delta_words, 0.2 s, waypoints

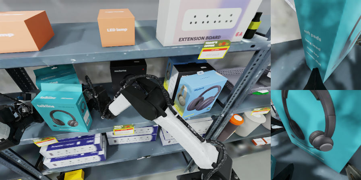R -304 505 494, -88 24 41, 43 3 90, 94. L -461 489 449, 20 22 95, 98 -1 -20, 0. Camera 547, 0 65 76, 100 0 0

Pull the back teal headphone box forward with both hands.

R right 15 up 22 away 19 tipaway 2 ccw 2 tipleft 2 close 1 L left 11 up 5 near 11 tipaway 1 ccw 1
